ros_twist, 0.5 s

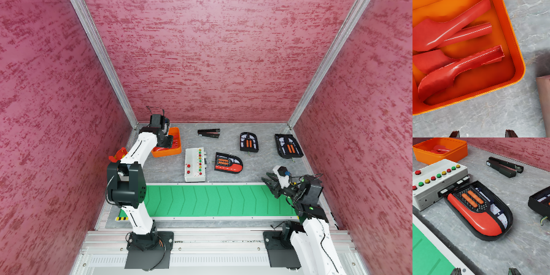R 234 -225 173, 72 62 -32, 66 -75 2, 34. L 448 277 155, 47 -2 -88, -12 -99 -4, 34. Camera -120 67 892, 64 -1 -77, -1 -100 1

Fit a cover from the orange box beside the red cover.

right_twist: {linear: {x: 0.000, y: 0.000, z: 0.000}, angular: {x: 0.00, y: 0.00, z: 0.00}}
right_gripper: {position: 0.034}
left_twist: {linear: {x: 0.018, y: 0.047, z: 0.007}, angular: {x: -0.02, y: -0.06, z: 0.14}}
left_gripper: {position: 0.034}
